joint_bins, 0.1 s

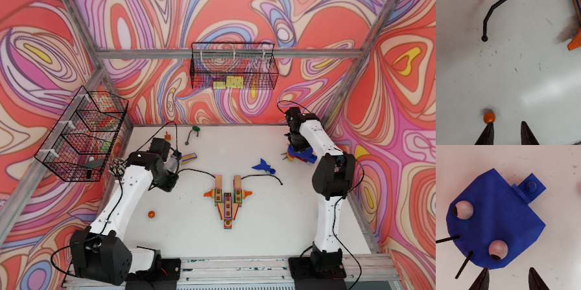R joints 4 129 121 -71 23 82, 483 -331 121, 19 -38 -91, -97 -21 -12, 38. L joints -11 77 70 -69 0 16, 267 255 175, 24 -5 -97, -43 -90 -6, 27. Camera -116 69 891, 63 -1 -78, -1 -100 0

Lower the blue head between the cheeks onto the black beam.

123 130 134 123 120 97 105 128 128 128 128 128 128 75
